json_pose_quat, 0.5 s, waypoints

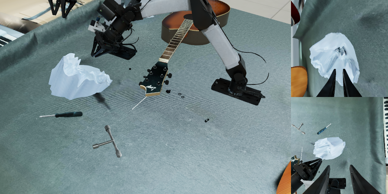R 275 -350 298, 45 1 -89, 1 -100 -1, 48. L 239 -232 139, 45 -50 -74, -80 15 -59, 18. Camera 927 421 716, -65 -39 -66, -52 85 1
{"right": {"position": [0.275, -0.350, 0.298], "rotation": [0.006, -0.973, -0.002, -0.230], "gripper": 0.048}, "left": {"position": [0.239, -0.232, 0.139], "rotation": [0.039, -0.544, 0.757, -0.360], "gripper": 0.018}}

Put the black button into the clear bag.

{"right": {"rotation": [0.006, -0.973, -0.003, -0.230], "gripper": 0.049}, "left": {"position": [0.182, -0.018, 0.160], "rotation": [-0.127, -0.523, 0.771, -0.340], "gripper": 0.020}}
